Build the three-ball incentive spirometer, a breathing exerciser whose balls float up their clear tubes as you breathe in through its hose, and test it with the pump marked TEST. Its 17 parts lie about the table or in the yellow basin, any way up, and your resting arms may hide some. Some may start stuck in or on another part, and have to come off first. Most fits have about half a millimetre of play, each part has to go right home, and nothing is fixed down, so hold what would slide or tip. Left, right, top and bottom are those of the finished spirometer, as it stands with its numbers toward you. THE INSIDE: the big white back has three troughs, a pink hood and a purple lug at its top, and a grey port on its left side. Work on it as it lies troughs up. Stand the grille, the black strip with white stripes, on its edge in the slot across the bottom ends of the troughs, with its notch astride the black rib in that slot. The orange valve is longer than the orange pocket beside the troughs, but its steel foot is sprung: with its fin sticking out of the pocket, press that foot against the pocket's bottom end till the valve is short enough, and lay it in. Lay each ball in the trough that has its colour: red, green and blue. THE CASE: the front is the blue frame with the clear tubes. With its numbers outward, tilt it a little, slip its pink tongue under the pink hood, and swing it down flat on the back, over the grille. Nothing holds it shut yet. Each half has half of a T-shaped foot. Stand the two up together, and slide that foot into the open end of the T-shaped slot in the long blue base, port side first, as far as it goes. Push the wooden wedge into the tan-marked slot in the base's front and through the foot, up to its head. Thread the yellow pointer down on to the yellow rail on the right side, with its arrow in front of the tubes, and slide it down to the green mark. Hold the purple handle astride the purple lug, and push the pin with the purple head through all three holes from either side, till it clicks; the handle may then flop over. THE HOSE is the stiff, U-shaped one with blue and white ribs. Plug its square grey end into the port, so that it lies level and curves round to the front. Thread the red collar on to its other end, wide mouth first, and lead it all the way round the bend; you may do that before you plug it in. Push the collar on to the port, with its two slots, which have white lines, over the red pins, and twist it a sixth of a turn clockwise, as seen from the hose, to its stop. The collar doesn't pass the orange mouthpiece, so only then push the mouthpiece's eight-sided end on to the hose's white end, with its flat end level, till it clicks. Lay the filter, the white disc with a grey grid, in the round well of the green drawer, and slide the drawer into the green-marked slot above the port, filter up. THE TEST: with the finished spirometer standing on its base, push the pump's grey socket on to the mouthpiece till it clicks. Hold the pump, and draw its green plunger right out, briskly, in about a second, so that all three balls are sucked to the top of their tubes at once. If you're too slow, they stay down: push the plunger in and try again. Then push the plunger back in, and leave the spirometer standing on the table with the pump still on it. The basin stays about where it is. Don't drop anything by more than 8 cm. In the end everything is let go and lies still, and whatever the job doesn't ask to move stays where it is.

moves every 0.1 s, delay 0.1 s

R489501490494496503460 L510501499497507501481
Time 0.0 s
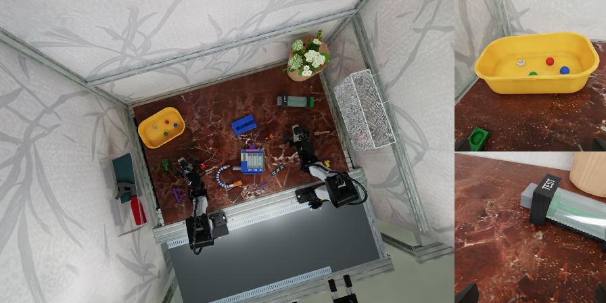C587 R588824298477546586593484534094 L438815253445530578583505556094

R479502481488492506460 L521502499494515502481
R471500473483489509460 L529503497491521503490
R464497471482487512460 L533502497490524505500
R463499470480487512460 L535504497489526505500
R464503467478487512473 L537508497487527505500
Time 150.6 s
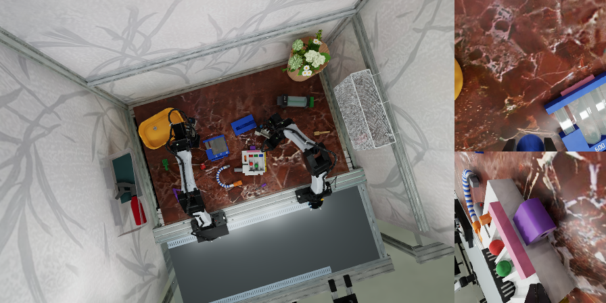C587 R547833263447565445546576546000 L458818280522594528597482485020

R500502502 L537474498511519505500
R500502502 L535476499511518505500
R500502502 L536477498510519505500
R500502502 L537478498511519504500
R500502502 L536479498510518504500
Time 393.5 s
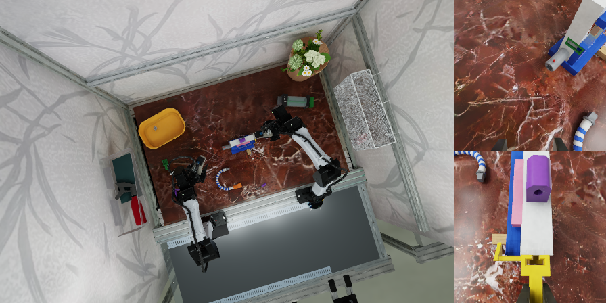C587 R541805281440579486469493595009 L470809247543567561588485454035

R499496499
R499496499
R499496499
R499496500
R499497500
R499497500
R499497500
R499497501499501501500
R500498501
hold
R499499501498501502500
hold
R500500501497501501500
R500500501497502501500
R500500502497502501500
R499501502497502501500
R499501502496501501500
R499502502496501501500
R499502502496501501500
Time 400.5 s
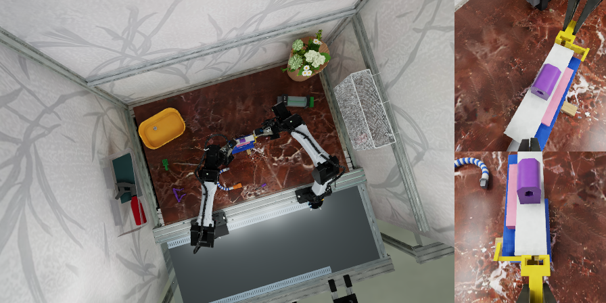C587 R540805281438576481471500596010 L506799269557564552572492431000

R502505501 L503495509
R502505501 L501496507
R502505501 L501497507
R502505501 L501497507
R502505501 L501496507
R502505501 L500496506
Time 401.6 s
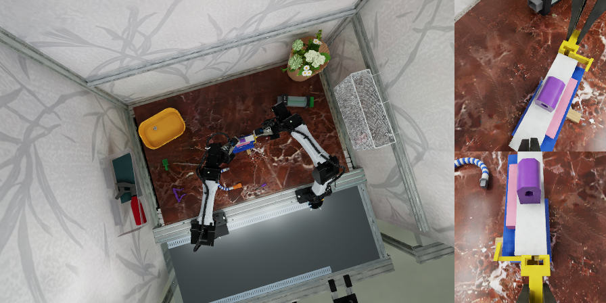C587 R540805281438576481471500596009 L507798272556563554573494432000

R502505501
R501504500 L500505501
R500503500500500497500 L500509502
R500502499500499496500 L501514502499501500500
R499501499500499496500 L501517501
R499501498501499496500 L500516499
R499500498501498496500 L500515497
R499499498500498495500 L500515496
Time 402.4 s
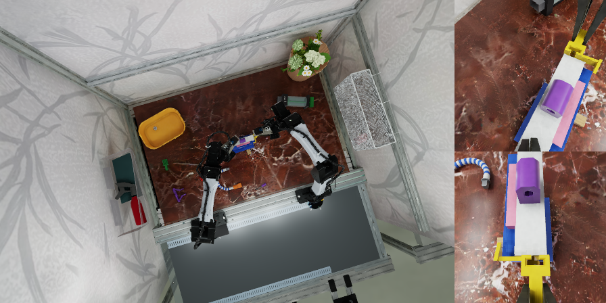C587 R540805281440577479471503596009 L508800274556563554573495431000

R499500499498498495500 L500516495
R500500498497499495500 L500517495
R500500498496499495500 L500517494
R500500498495499495500 L500517495
R500500498495499495500 L500514495
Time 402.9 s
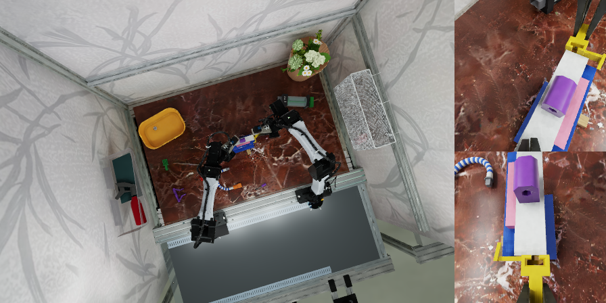C587 R540805282444579475471510595009 L507802274556563554573495431000

R501500497495499496500 L500512495
R501500497494499496500 L500510494
R501500498494499496500 L500510494
R501500499496499497500 L500510494
R501501498498499498500 L500510494498502500500
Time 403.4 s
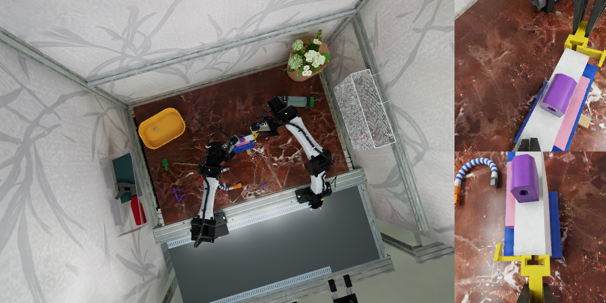C587 R540805282448579469472518594009 L508803274556563555573495431000

R501501498 L500509494
L500506496
L500506496
L499506496
L499505496497500501500
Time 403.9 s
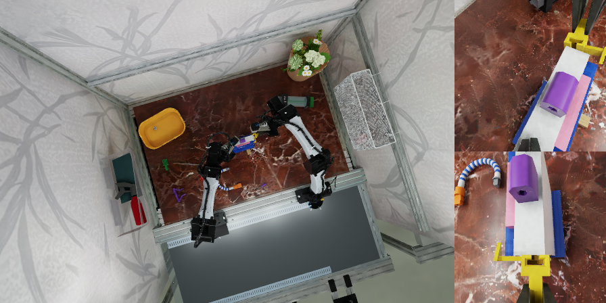C587 R540805282448579467472521594009 L508804274557562554572495431000

L500505496497500501500
L500505496497500500500
L499505496497500500500
L499505496497500500500
L500505496497500500500
L500505496497500500500
L500505496
L500504497
R500501499 L499504497
R500501499501499500500 L499504497
R500501498 L499504498
R500501498 L500504497
R500501497 L500504498
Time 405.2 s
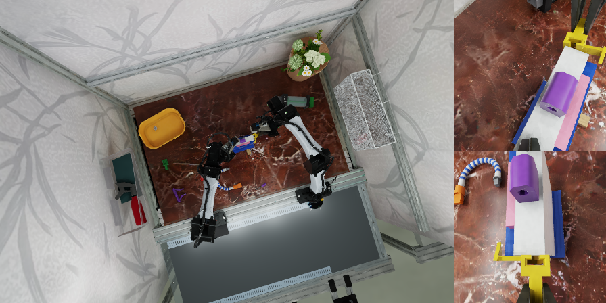C587 R540805282448579467471520594009 L508804273557562554571495430000

R500501497 L500504498
R500501496 L499503498
R500501496 L499503498
R500502496 L499504498
R500501495 L499503498
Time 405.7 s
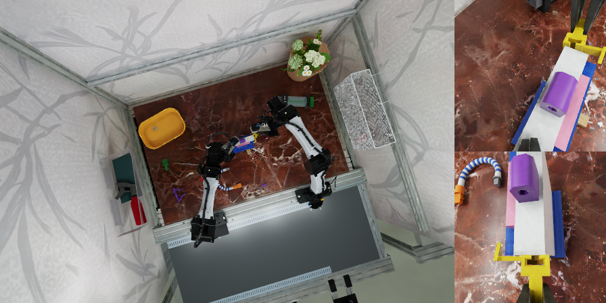C587 R540805281448579467471519594009 L508804273557562554571495430000

R500501494 L499503499
R500502494501500499500 L499503499
R500501494 L499503499
R500501494 L499503499
R500501494 L499503499
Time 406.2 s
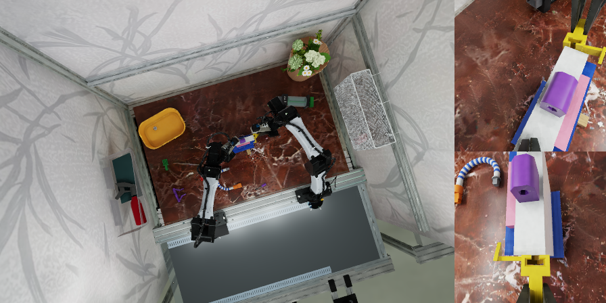C587 R540805281447579469470518594009 L508804273557562554571495430000

R500501494 L499503499
R500501494 L499503499
R500501494 L499503499
R500501494 L499503499
R500501494 L499503499
R500501494 L499503499
R500501494 L499503499
R500501494 L499503499
R500501494 L499503499
R500501494 L499503499
R501501495 L499503499
R501501495 L499503499
R502501495 L499503499
R502500495 L499503499
R503500495 L499503499
R503500496 L499503499
R503499496 L499503499
R504499496500500499500 L499503499
R504499496 L499503499
R505499496 L499503499
R505499496 L499503499
R505498496 L499503499
R505498496 L499503499
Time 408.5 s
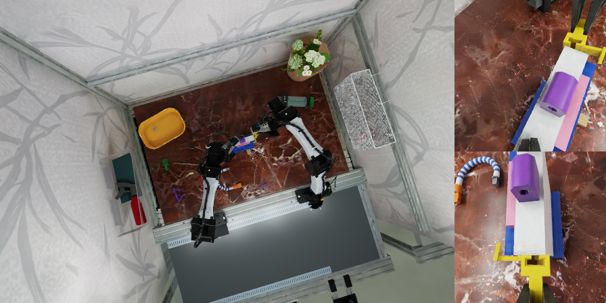C587 R540805281447579469470517594009 L508804273557562554571495430000

R505498496 L499503499
R505498496 L499503499
R505498496 L499503499
R505498496 L499503499
R504498496 L499503499
R504498496 L499503499
R504498497 L499503499
R503498497 L499503499
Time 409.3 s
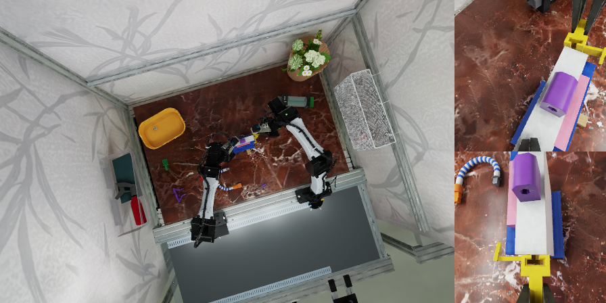C587 R541805281447579469470517594009 L508804273558562553571494430000

R503498498 L498503500
R503498498 L498503500
R503498498 L498503500
R502498499 L498503500
R502498500 L497504501
R501498500 L497504501499498502500
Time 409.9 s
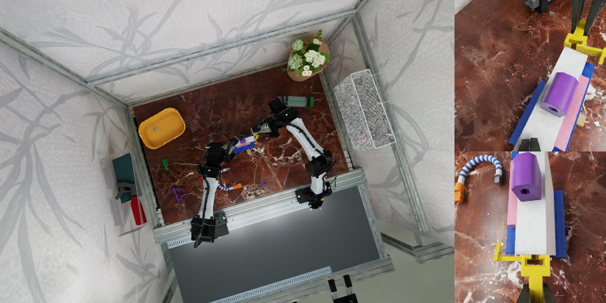C587 R541805280448579468470518594010 L509804273559562553570493429000

L497504501499498503500
L497504501500498503500
L497503501
L497503501
R500498501500501501500 L497503501
R499498501499502501500 L497503501
R499498500498502501500 L497503501
R498497499497502501500 L497503501
R498497499496502501500 L497503501
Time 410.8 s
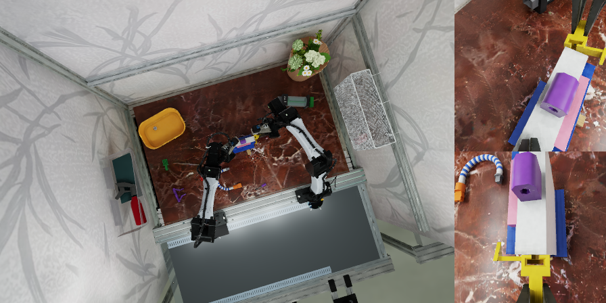C587 R541805280449580468470518594010 L509804273559561552570493429000

R497497499496502501500 L497503501
R497497500496502502500 L497503501
R496497502497502503500 L496503501499498502500
R495497503498502503500 L496503502499498502500
R495498503498501503500 L496503502499498502500
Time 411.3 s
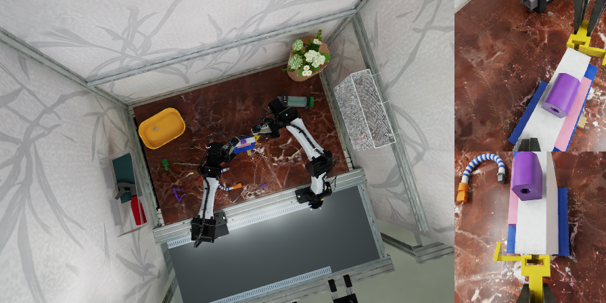C587 R542804279450580467472521594010 L509804273559562552570493429000

R495498503499501504500 L496503501
R494499503499501504500 L496503502
R494499503499501504500 L496503501
R494499503500500504500 L496503501
R494498503500500504500 L497503501
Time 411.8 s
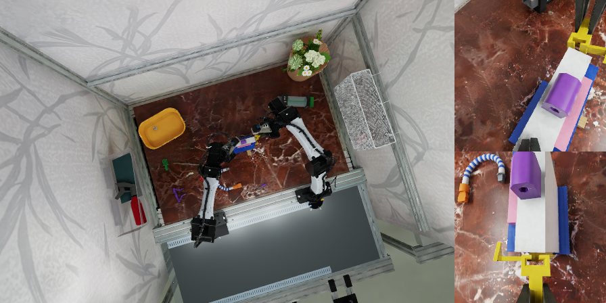C587 R542804279450580466473523594010 L509804273559562552570494429000

R495498503501500504500 L497503501
R495498503501500503500 L497503501
R496497503502500503500 L497503501
R497497502 L498503500
R497498501 L499503500
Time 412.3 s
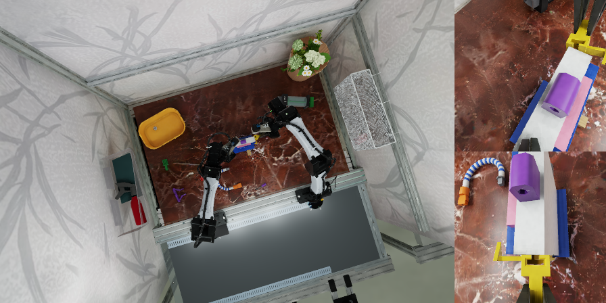C587 R542804280449579466473523594010 L509804273558562553571494429000

R498498500 L499503500
R499498499 L499503500
R499498498 L499503499
R500498498 L499503499
R500498498 L499503499
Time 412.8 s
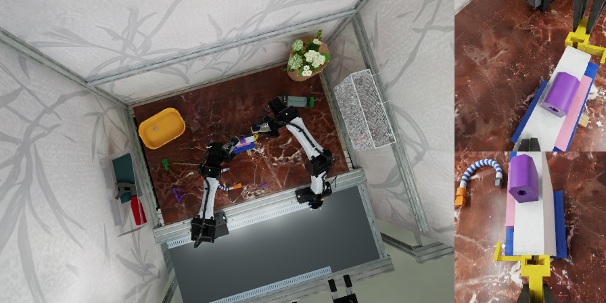C587 R541804281448579467473521594010 L508804273557562553571495430000

R500498498 L500503499
R500499497 L500503499
R500499498 L500503499
R500498498 L500503499
R501498499 L500503499
R501498499 L499503499
R501498499 L499503499
R501499498 L499503499
R501499498 L500503499
R501499498 L500503499
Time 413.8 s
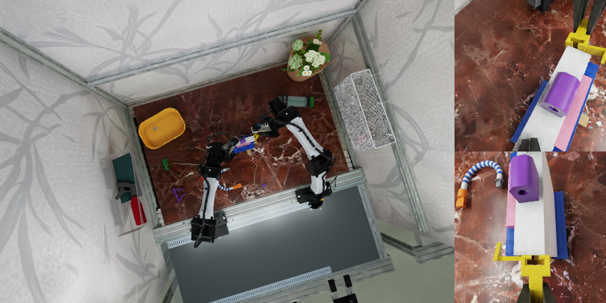C587 R541805280447578466473522594010 L508804273557562553571495430000

L500503499
R501500500 L500503499
R500500500 L500503499
R500500500 L500503499
L499503499
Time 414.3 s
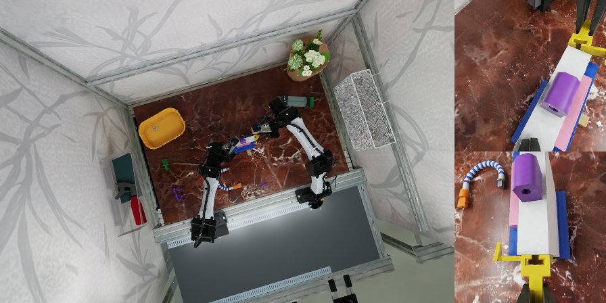C587 R541805280447578466473523594010 L508804273557562553571495430000

L499503499
L499503499
L500503499
L500503499
L500503499
L500503499
L499503499
L499503499
L499503499
L500503499
L500503499
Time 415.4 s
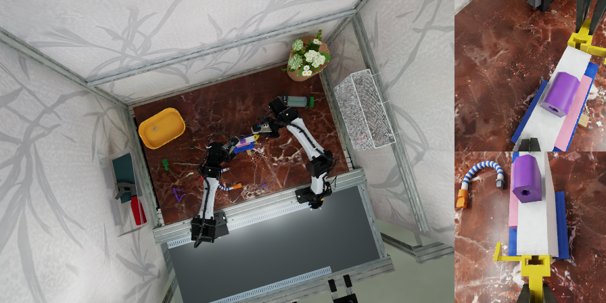C587 R541804280447578467474522594010 L508804273557562553571495430000

L500503499
L500503499
R500501499 L500503499
L500503499
L500503499
R500501500500499499500 L499503499
R500502500 L499503499
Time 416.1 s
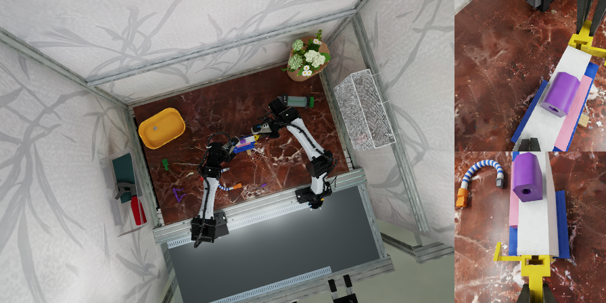C587 R541805279447578467474522594010 L508804273557562553571495430000

R500502500 L499503499
R500502500501500500500 L500503499
R500502499503500500500 L500503499
R500502499504500501500 L500503499
R500502499505500501500 L500503499
R500502499504499501500 L500503499
R500502499504500501500 L500503499
R500502499504500501500 L499503499
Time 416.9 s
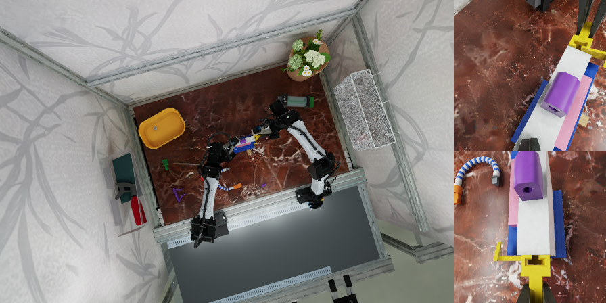C587 R541805279446579471473516595010 L508804273557562553571495430000

R500502499505500501500 L499503499
R500502499505500500500 L499503499
R500502499505500500500 L500503499
R500502499504500501500 L500503499
R500503500504500501500 L500503499
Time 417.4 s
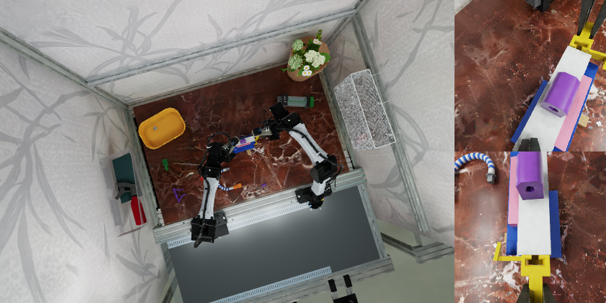C587 R542806279445580477473509596010 L508804273557562553571495430000

R499503499504500501500 L500503499
R499503499504500501500 L500503499
R499502500505500501500 L499503499
R500502500505500501500 L499503499
R499503500504500501500 L499503499
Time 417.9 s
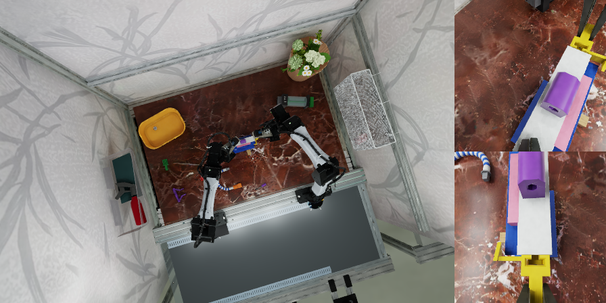C587 R542806279444581482473503596010 L508804273557562553571495430000

R499503500504500501500 L500503499
R499504500503500501500 L500503499
R499505500504500501500 L500503499
R499505500504500501500 L500503499
R499506500504500500500 L500503499
